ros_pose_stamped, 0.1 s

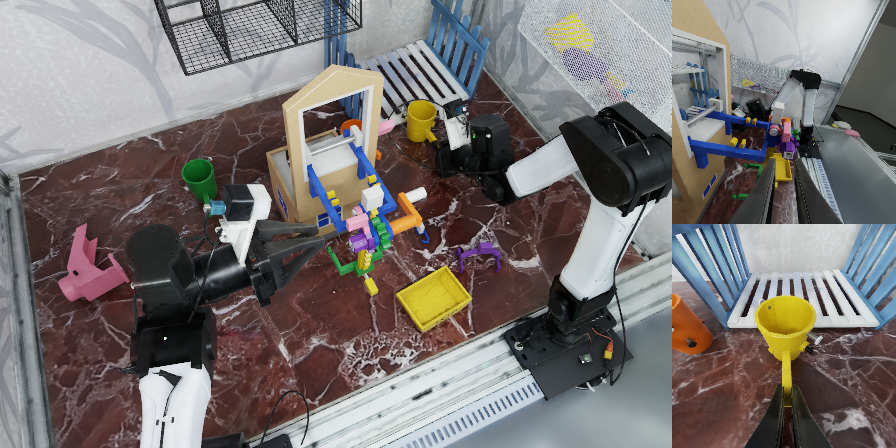R 436 -296 43, 87 3 -50, 4 -100 0, 9. L 185 89 319, 2 -100 -1, -98 -2 22, 20. Camera -105 181 857, 47 -21 -86, -40 -92 0
right_pose: {position: {x: 0.4356, y: -0.2957, z: 0.0435}, orientation: {x: -0.865, y: -0.016, z: -0.501, w: 0.007}}
right_gripper: {position: 0.0088}
left_pose: {position: {x: 0.1845, y: 0.0892, z: 0.3185}, orientation: {x: 0.559, y: -0.440, z: 0.443, w: 0.545}}
left_gripper: {position: 0.0197}

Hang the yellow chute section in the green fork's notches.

right_pose: {position: {x: 0.4323, y: -0.2950, z: 0.0463}, orientation: {x: -0.871, y: -0.016, z: -0.491, w: 0.008}}
right_gripper: {position: 0.0000}
left_pose: {position: {x: 0.1845, y: 0.0891, z: 0.3187}, orientation: {x: 0.559, y: -0.440, z: 0.444, w: 0.545}}
left_gripper: {position: 0.0198}
